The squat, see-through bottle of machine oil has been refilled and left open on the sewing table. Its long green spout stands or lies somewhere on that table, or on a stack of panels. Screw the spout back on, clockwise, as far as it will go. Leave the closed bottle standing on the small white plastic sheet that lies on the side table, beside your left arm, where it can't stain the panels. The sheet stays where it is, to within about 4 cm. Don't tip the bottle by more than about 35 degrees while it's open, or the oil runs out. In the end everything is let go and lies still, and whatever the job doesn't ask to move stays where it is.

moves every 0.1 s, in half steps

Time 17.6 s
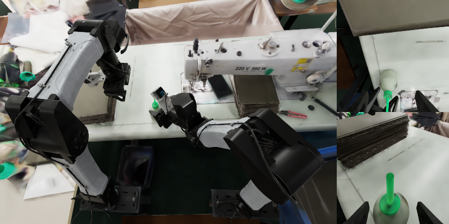C562 R479653338431543558566504575073 L452633342500600499505501600068

R488496495524460533514 L522504495500500500494
R484494493528458535515 L547510490500498500488
R484496493530458536509 L567514485500494500491
R482510491526462531505 L575520482500492500488
R482514491525466527500 L571522482500490500492
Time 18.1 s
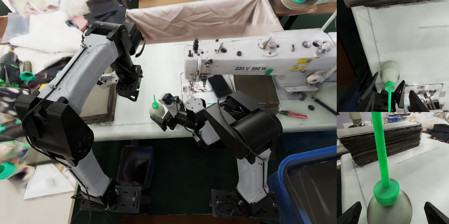C562 R479659338416526547550506586091 L462634340500600500508500600051

R484500493521476521500 L545520488500488500500
R486494501519482517500 L534522494500488500494
R490494503515488513500 L530524496500490500495
R492506506509492510500 L526524495498492500500
R498514504504494506500 L528524495498494500495
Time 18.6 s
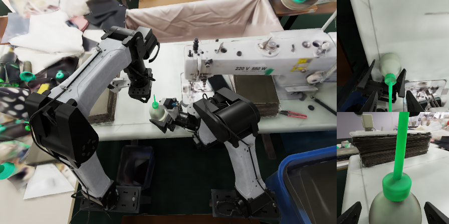C562 R476662337409514540541501591091 L472637338500600501505499600041

R498510504 L522524495498494500495
R500508504 L518522495498494500500
R500510506 L516522495
R502514504 L514520495
R502514504 L514520495
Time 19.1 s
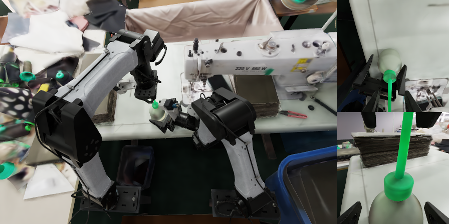C562 R476662337409511540540499592091 L476639338500600501504499600038

R502514504 L514520493
R502514504 L512518495
R502514504494498500500 L506516494
R502512504 L500512494
R502508502 L498512494
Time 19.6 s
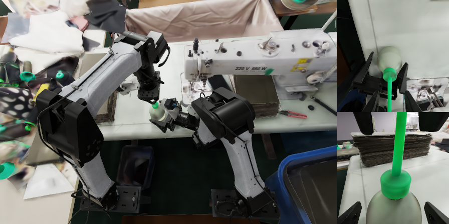C562 R476663338409511539539500592091 L478641338501600501504499600038

R500508500 L498510494
R500508498 L498510494
R500506500 L498508496
R500504500 L500506496
L500504498
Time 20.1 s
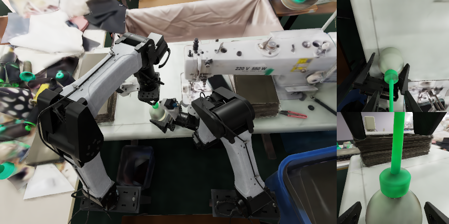C562 R476664338408512538539501592091 L477642338500600500503500600038

hold
hold
hold
hold
hold
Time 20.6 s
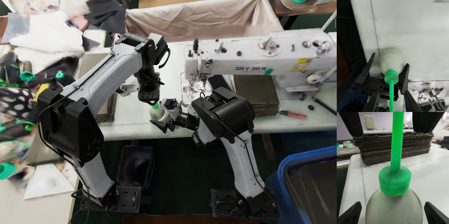C562 R476664338408512538539502592091 L477642338500600500503500600038

R500498500500502500473 L502500500498500500486
R500498500500502500473 L502500498498500500486
R500498500500502500485 L502498498500500500482
L502494498500500500489
R500498500500500500490 L502494498500500498480
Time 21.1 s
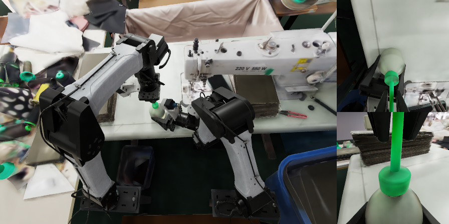C562 R476664338408512538539502592064 L477643338499600499502501600009

R500498498500500500491 L502494498500502498486
R500498498500500500493 L502494498500502498495
R500498500500500500493 L502494498
R500498498500500500493 L502494498
L502494500
L502494500
L500496500
hold
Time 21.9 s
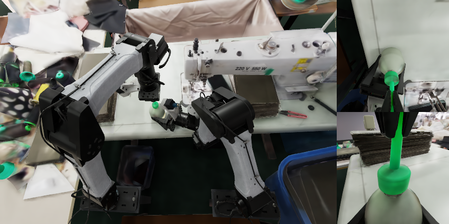C562 R476664338409512538539502592063 L478642337500600499502501600005

hold
hold
hold
hold
L500512500500500502496
L500524500498500502496
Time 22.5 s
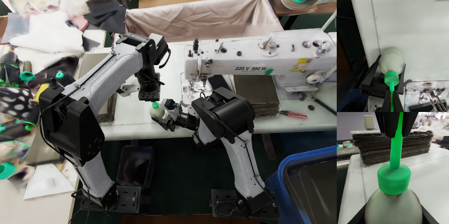C562 R476664337409512539539502592063 L478642337500600499503501600005

L500532500496498504496
L500536500496498504496
L500534500
L500534500
L500534500
L500534500
L500534500496528504496
L500534500494556502496
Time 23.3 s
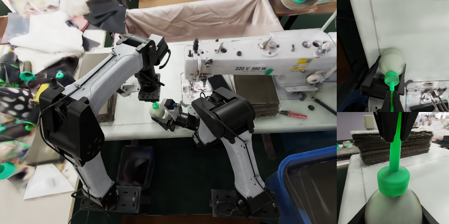C562 R476664337409513539539502592063 L478643337500600499508501600005

L500534500494578502496
L500534500494592502496
L500534500494598502496
L500534498494600502496
L500534498494602502496
